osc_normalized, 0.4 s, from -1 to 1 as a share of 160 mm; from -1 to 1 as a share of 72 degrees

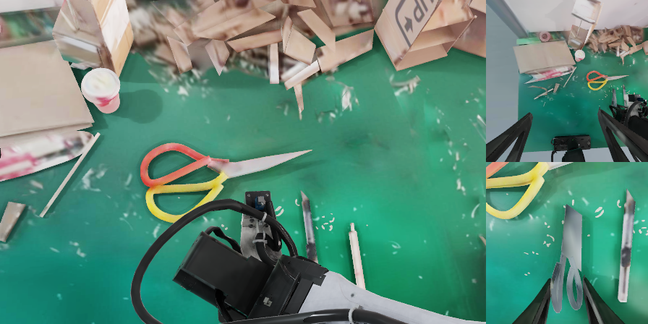R 192 -9 29, 33 6 -94, -1 -100 -6, 41. L 270 267 313, 49 -2 -87, -1 -100 1, 92. Camera 53 14 803, 36 -3 -93, -7 -100 0

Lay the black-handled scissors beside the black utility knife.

[0.005, 0.006, 0.004, 0.004, -0.001, 0.005, 0.32, 0.000, 0.000, 0.000, 0.000, 0.000, 0.000, -1.00]
